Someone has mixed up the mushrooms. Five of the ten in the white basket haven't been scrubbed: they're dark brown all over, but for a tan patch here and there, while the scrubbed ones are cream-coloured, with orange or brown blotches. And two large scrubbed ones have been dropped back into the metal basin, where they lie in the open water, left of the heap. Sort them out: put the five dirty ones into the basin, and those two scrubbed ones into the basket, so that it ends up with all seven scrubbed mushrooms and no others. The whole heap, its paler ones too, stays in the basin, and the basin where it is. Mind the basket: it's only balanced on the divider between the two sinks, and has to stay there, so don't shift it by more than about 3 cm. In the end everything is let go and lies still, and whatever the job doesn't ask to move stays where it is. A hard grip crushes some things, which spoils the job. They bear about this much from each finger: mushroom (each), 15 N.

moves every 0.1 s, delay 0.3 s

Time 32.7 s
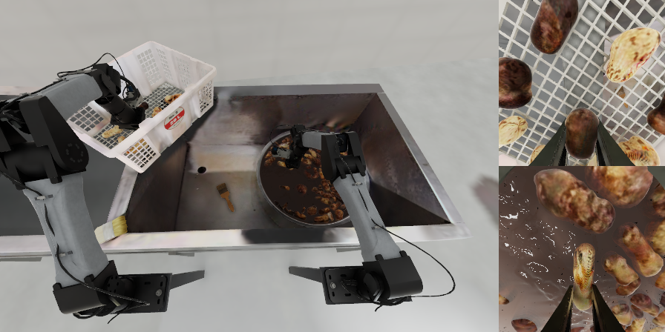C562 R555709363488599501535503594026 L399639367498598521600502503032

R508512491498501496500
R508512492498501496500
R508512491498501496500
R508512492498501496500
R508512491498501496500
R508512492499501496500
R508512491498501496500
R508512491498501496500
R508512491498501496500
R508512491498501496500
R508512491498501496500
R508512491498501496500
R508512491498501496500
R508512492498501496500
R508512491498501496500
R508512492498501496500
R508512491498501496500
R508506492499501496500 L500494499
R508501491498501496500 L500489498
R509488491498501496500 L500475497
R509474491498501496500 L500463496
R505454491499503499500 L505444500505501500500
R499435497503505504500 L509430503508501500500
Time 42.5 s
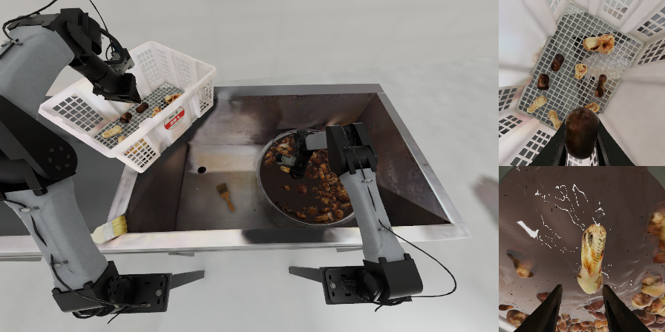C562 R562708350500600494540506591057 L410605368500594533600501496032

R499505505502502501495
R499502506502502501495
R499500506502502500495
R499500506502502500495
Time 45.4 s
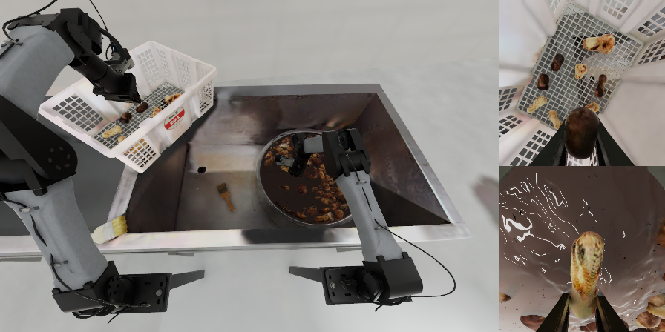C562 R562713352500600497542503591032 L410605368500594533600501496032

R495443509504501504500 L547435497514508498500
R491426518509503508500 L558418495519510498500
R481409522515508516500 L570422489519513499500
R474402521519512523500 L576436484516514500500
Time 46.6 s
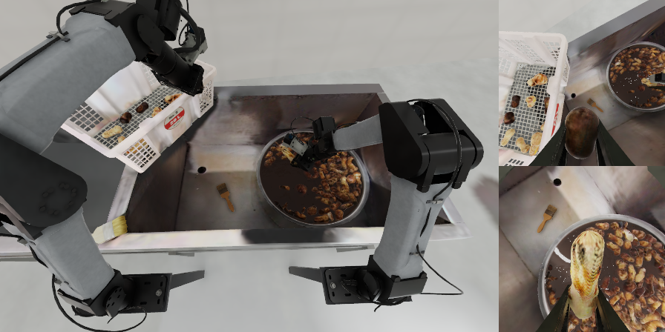C562 R548661343459588525558504581032 L468591361516585550591508458032

R472410487511503536500 L540575486497510502500
R475419486509501532500 L539587485495511503500
R481438488506500525500 L539591483495511504500
R485453490503499519500 L539589483497512503500
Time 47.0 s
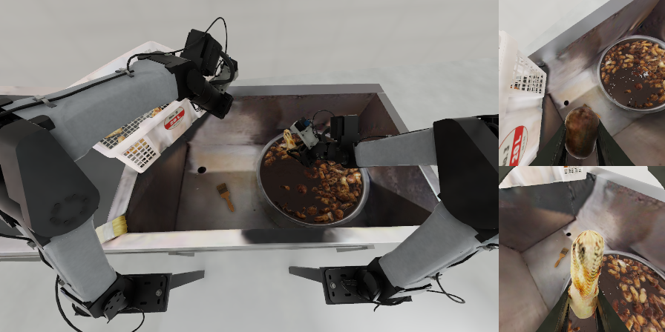C562 R538633341434560546563511577032 L485607359522583552585510448032

R490469494501498512500 L538586483499512502500
R494478497502498507500 L537586482499512502500
R496480500503498504500 L535587480499512502500
R497481501505499503500 L535587480500512502500
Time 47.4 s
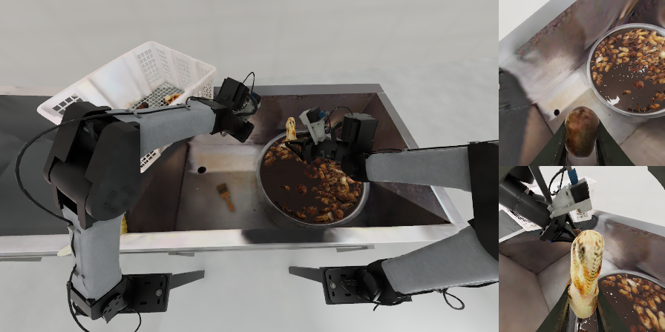C562 R533618338423540551561521576032 L501632358528582550579510439032

R497481501505499502500 L536585480502512501500
R498481501505499502500 L538581484504512499500
R498484501505499501500 L540574489506512498500
R499490501503499501500 L540570491507511498500
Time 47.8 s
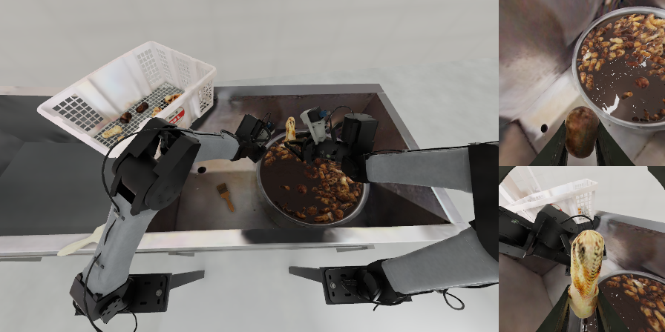C562 R532617337422538550560525576032 L514659354534580549571512431032

R499496502 L535566492507510498500
R500497502 L530563492507509498500
R500498502 L520553497505506499500
R500498502 L513545501503504500500
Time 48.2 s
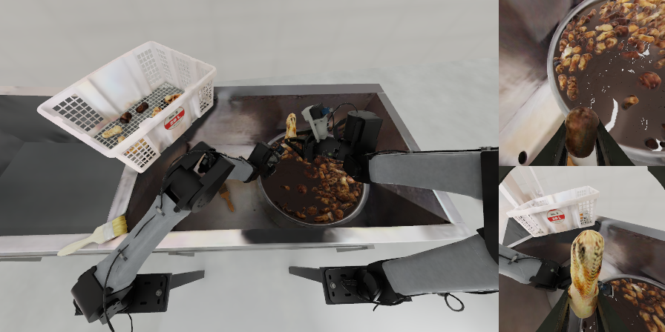C562 R531613337421536550559523577032 L528685351542576550564515425032

R500498502 L509531505502503500500
R500498502 L506522506
R500498502 L504514504
R500498502 L502511502
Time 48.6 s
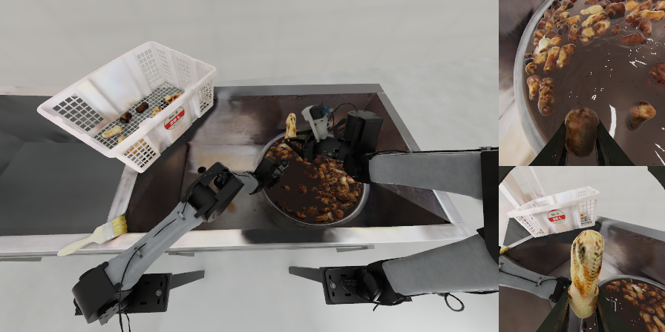C562 R531613337421535550559523577032 L535703349546573551560517422032

R500498502 L500508500
R500498502 L499507498
R500499502 L498506497500501502518
R500498502 L497506497500501502518
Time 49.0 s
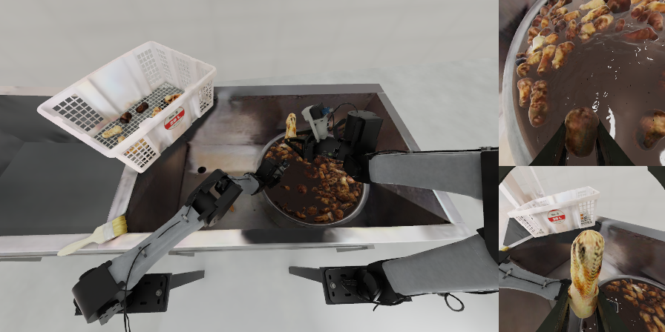C562 R531613337421535550559523577032 L537707351547572552560517422032

L497506497500501501510
L498506497
L498506497
L498506497
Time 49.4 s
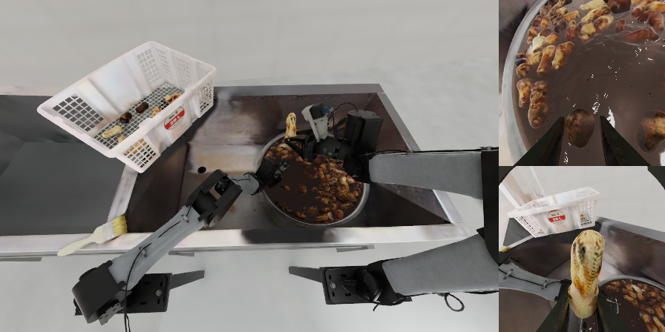C562 R531613337421535550559522578032 L537707352547572552560518422049

L498504498
L499502499
hold
hold
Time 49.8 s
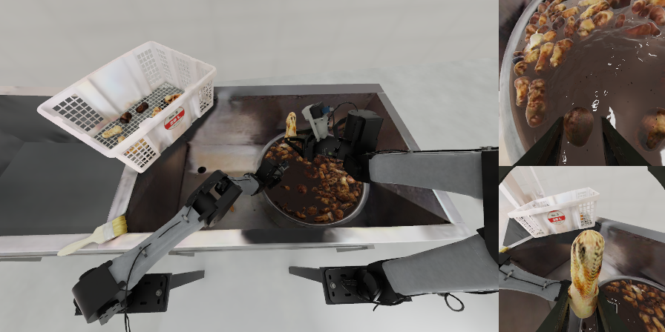C562 R531612337421535550559522578032 L536708351546572551559518421050

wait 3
L499502499
L499502499
hold
hold
L499499499
L498498498
L496490496
L496479496
L495458496
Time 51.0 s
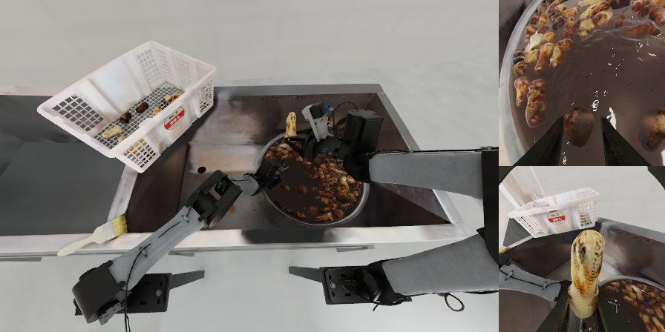C562 R531612337421535550559522578032 L536709351546572552559518421050

L496441497500500498500
L498415503498499490500
L500394510497498482500
L498383511493496475500
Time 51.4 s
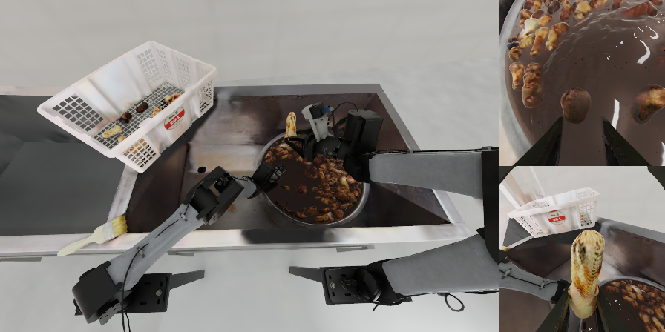C562 R531612337421535550559522578032 L531709345544576549558517421050

L490384512490494472500
L484390506488496470500
L483395500488498469500
L483396494489502468500
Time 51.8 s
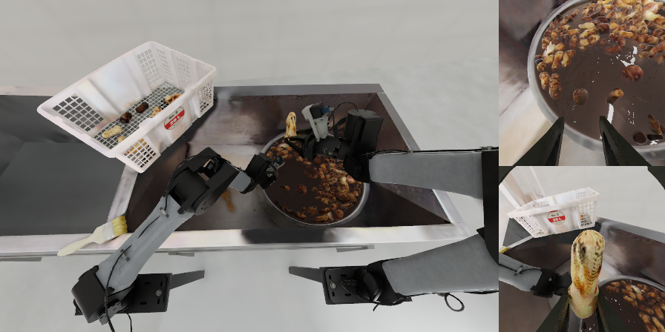C562 R531612337421535550559522578032 L528684343553572545560506421050

L482395490491504467500
L480394488494507464500
L478396487495508463500
L482401483497510463500
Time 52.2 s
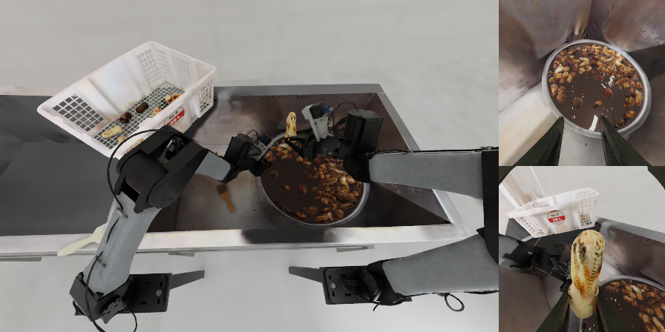C562 R531612337421535550559522578032 L520656343570558541561480424050

L488406479498511464500
L504420477499510469500
L515434477499507474500
L517453483499503482500
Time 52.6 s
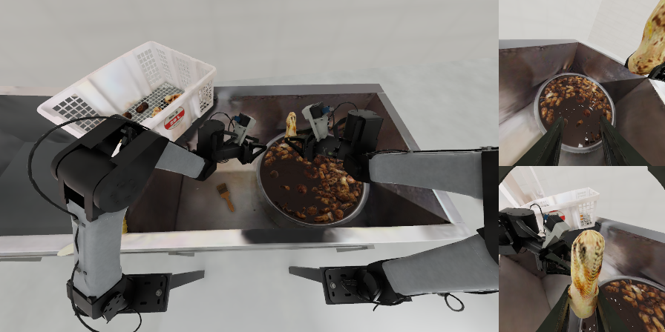C562 R531612337421535550559522578032 L514625342589525539546463419050

L519467485498501487500
L511480493497499493500
L502487500497498496500
L498490503498497498500
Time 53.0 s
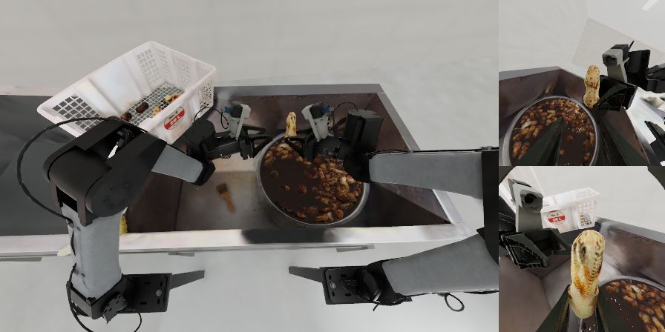C562 R531612337421535550559522578032 L518607336595498532529458414050

L497490503499498498500
L498490502
L498491501
L498491501
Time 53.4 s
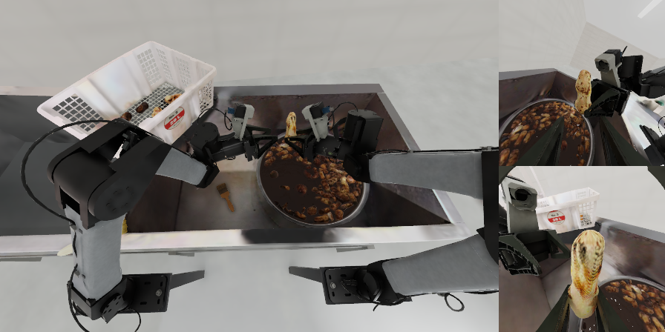C562 R531612337421535550559522578032 L521605335594495532527456414050

L498491501
L498491500
L499491500
L499493500
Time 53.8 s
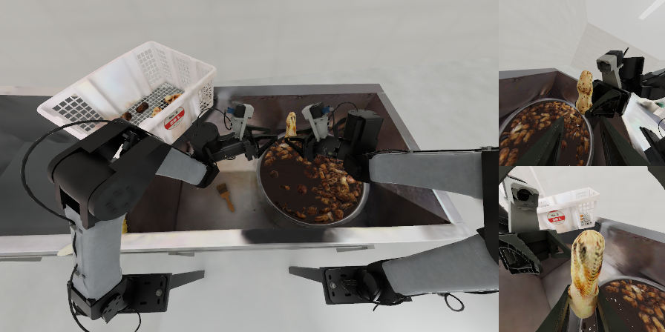C562 R531612337421535550559522578032 L520605335594495533528454415050

L499497500
hold
hold
hold
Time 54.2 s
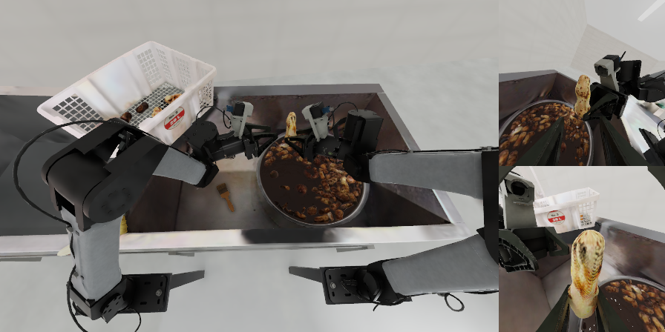C562 R531612337421535550559522578032 L520603335594494534527455415050

hold
L505499501499500500500
L509498502498500500500
L520497506497500500500
L531493509497501500500
L536489511499501499495
L535494511499500499495
L529503511499500500495
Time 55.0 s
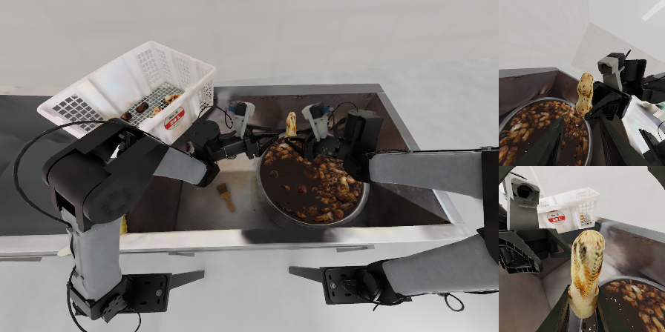C562 R531612337421535550559522578032 L522603336594497534528452417050

L525512511
L519517509497500502500
L517516505
L513514503
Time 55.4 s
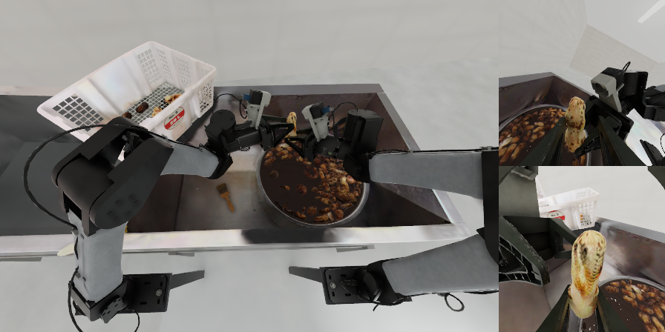C562 R531612337421535550559522577032 L531597339594494534527453416044

L511515503
L510515502
L509516502
L509516502
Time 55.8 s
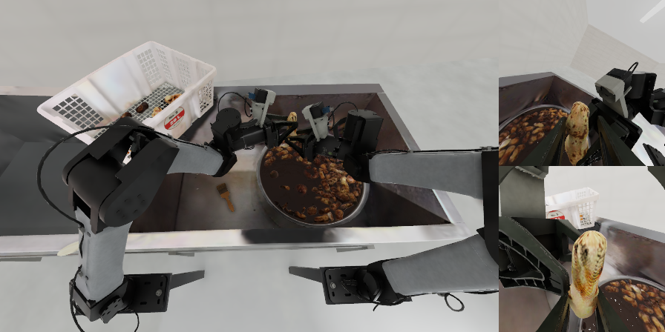C562 R531612337421535551559522577032 L534597340594494534527452416043

L509516502498501501495
L506514501498501501495
L503507500499500501495
L501500501500500500495
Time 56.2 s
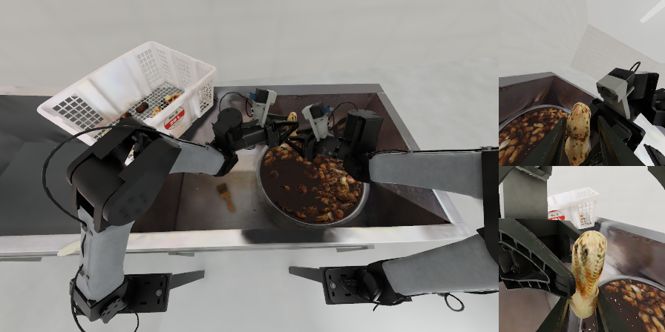C562 R531612337421535551559522577032 L535598340594495534527452417042

L501498501501500499495
L501498500500500499495
L500500500500500500495
L500501500500500500495
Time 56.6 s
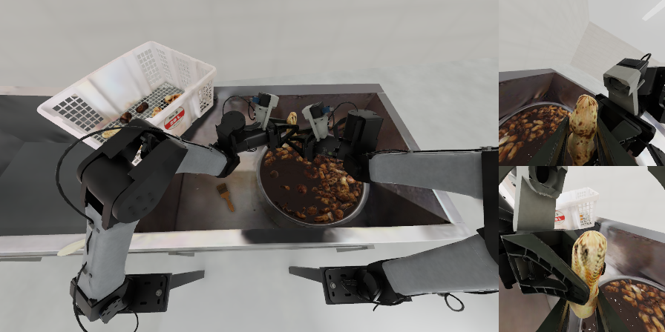C562 R531612337421535551559522577032 L536601341594496533528451417035

L500501499500500500495
L500501499500500500495
L500501499500500500495
L500501499500500500495
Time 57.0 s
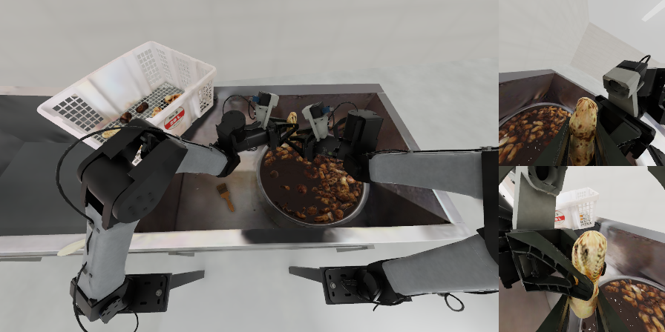C562 R531612337421535551559522577032 L536601341594496534528451417028

L500501499500500500495
L500501499500500500495
L500501499500500500495
L500501499500500500509
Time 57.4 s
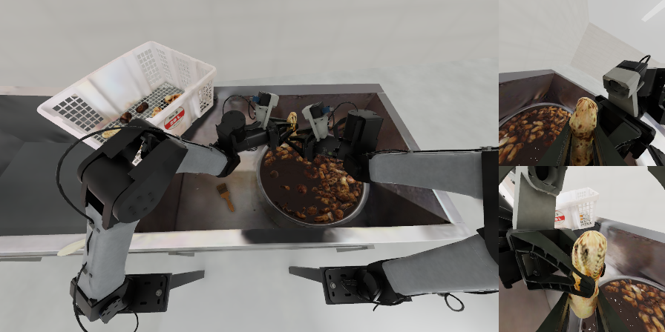C562 R531612337421535551559522577032 L536601341594496534528451417024

hold
hold
hold
hold
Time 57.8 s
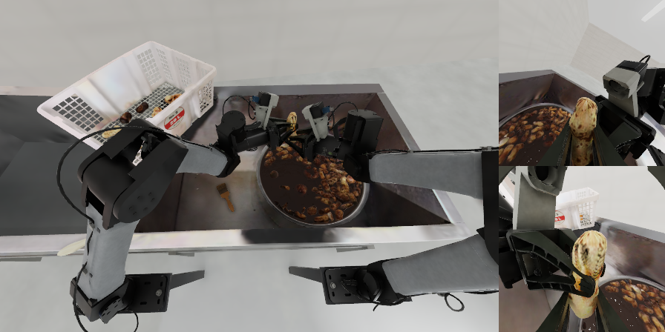C562 R531612337421535551559522577032 L536601341594496534528451417024

R500500500500500500528
R500500500500500500528
R500501500500500500514
L498502502
L498501501
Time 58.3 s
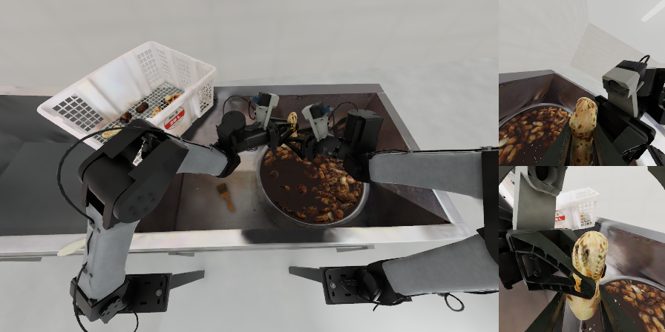C562 R531612337421535550559522578052 L537601340594495534527452417024

L498501501
R504499498 L498501501
R508498495 L498501501
R517494489 L498501501
R524490483 L498501501
R534486478500501499500 L491499504499499504500
R538486473498502498500 L485495506498498506500
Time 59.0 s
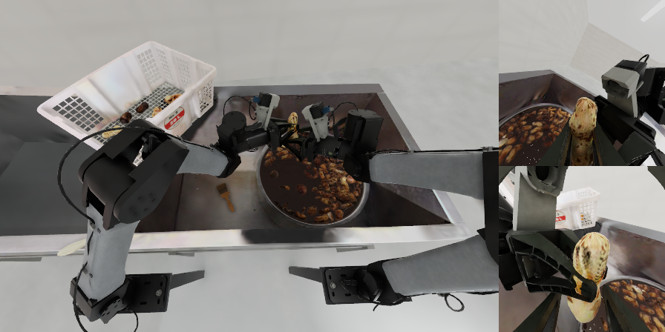C562 R532612337421535550559523578059 L537601340594495533527452417024

R538482474495506496506 L469483510500495512500
R536476477492510494506 L456460515504493514500
R536469482491514491509 L444437519510492516500
R540460490492518488507 L440431520513493518500
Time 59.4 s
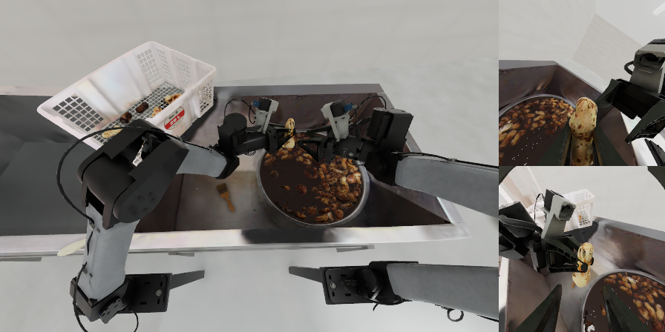C562 R542606331423538551562526574061 L534609340594508534533446423024

R545455493491521484510 L438438518513493520500
R549456492489523482507 L438444520514494522500
R553455491489526479509 L438440525516495523500
R557455489488527476506 L437433528518496524500
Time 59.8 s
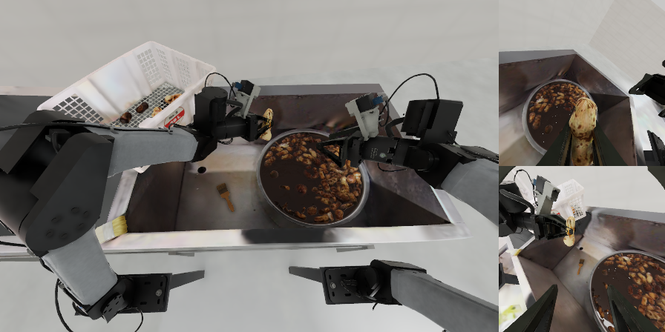C562 R552595322432551552572534560073 L515603345585533541552450431024

R559453486488528474509 L433429528519497526500
R562453485487529473507 L431430528520498528500
R559462487488527475500 L427433528520500530500
R555471490488525478500 L423437528519501533500
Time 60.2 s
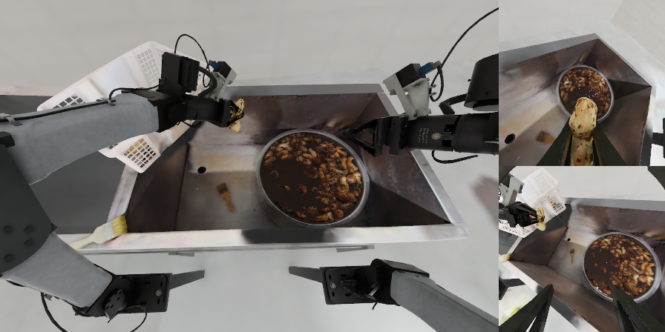C562 R565578315455571555589527538085 L493597349569559543570465437024

R545483493490520482500 L419448529516502534500
R536489495493516486500 L416464530512503535500
R526498497494511491500 L413487529505502534500
R518503498495508494500 L411499527501502532500
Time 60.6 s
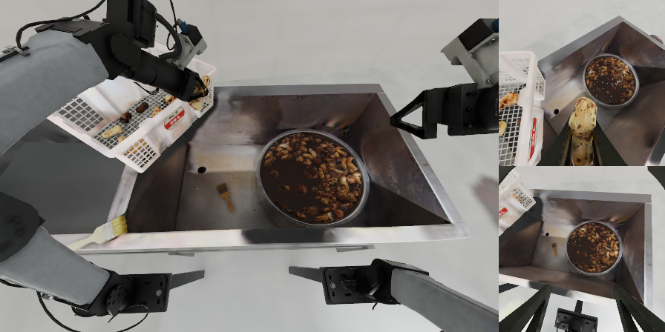C562 R578562310485583554598508515090 L469581355546574549578492438024

R514506500496506496500 L416516523496499525500
R511507500496505498500 L420528520493495519500
R509507499496504498500 L430544514488490512500
R509507500496504498500 L438554510486486507500
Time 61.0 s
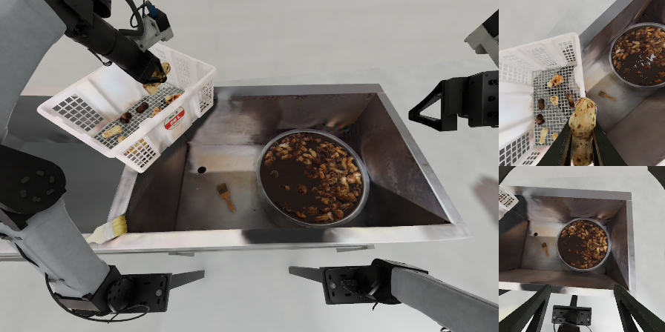C562 R583558309495585553600501507090 L441580362520586547578515439024

R507506500497503499500 L447560507486482503500
R505504499 L451562504487478501500
R502502499 L456559503490478501500
L459557504492478501500
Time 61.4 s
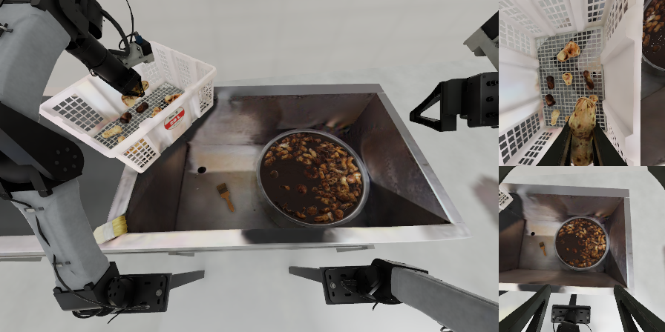C562 R585559309498586551600500505090 L418598365504595532582515445024

L469554501493482501500
L477554500494486501500
L486545499496491501500
L492537499497494500500
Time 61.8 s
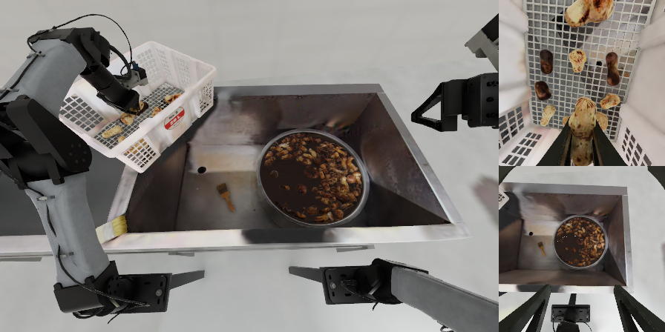C562 R586560309499586550600499504090 L404619366498598520592510462024

L495526499498496500500
L496520499
L496512498
L496507498
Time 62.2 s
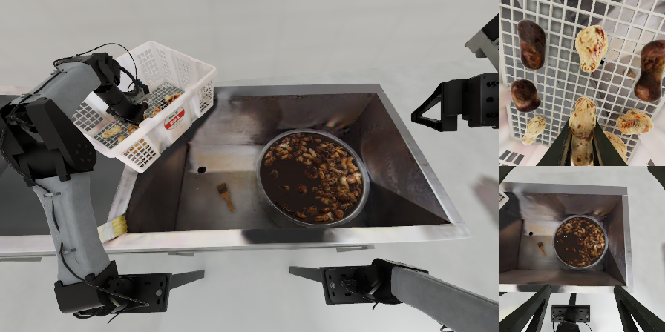C562 R586560309499586550600499504090 L400634367495599515595509469024

L496503499500499500524
L496502500500499500524
L496502499500498500512
L496501499
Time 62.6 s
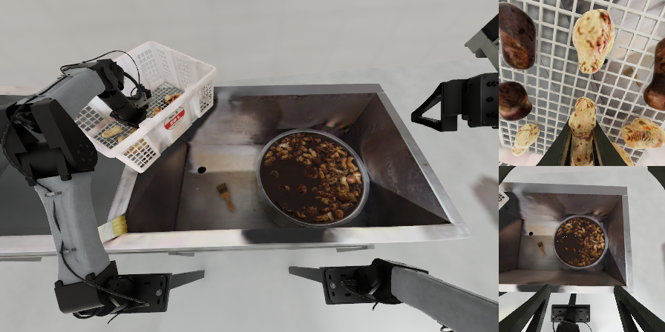C562 R586560309499586550600499504090 L400637366495599515595509470030

L498501499
hold
hold
hold
